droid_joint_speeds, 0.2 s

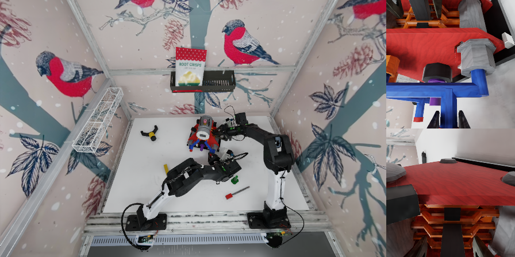R joints 10 122 88 -19 -52 42, 473 -85 121, 22 85 -49, -12 -47 -87, 46. L joints -65 133 87 -18 -73 2, 352 -45 70, 91 32 -28, -11 -47 -88, 17. Camera -124 54 897, 64 1 -77, -1 -100 -2

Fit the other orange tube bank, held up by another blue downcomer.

[-0.09, -0.12, -0.04, -0.18, -0.05, -0.12, 0.49, 0.01, 0.01, 0.02, 0.00, 0.01, 0.02, 0.98]
